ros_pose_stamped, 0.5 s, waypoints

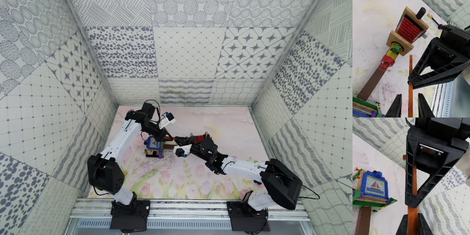R 291 64 230, 54 83 -10, 53 -24 82, 12. L 295 101 241, -3 -74 -67, -82 -37 44, 23. Camera -95 65 906, 62 1 -78, 1 -100 0
right_pose: {position: {x: 0.2909, y: 0.0635, z: 0.2304}, orientation: {x: -0.414, y: -0.617, z: -0.669, w: 0.011}}
right_gripper: {position: 0.0118}
left_pose: {position: {x: 0.2949, y: 0.1011, z: 0.2411}, orientation: {x: 0.809, y: -0.426, z: 0.175, w: 0.365}}
left_gripper: {position: 0.0225}

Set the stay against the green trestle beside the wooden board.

right_pose: {position: {x: 0.2909, y: 0.0635, z: 0.2303}, orientation: {x: -0.415, y: -0.617, z: -0.669, w: 0.012}}
right_gripper: {position: 0.0000}
left_pose: {position: {x: 0.2951, y: 0.0971, z: 0.2407}, orientation: {x: 0.807, y: -0.433, z: 0.178, w: 0.360}}
left_gripper: {position: 0.0230}
